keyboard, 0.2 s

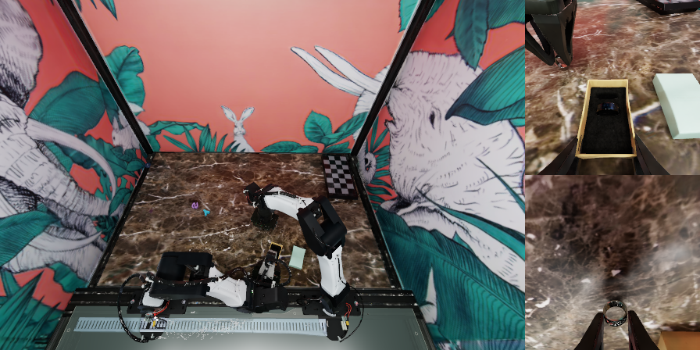R 14 848 405, -2 100 -3, 93 0 -36, 20. L 44 855 270, 30 42 85, 94 0 -33, 46. Camera 874, 1 77 64, 100 -1 0

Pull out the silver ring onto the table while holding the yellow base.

R> x4 L> x5
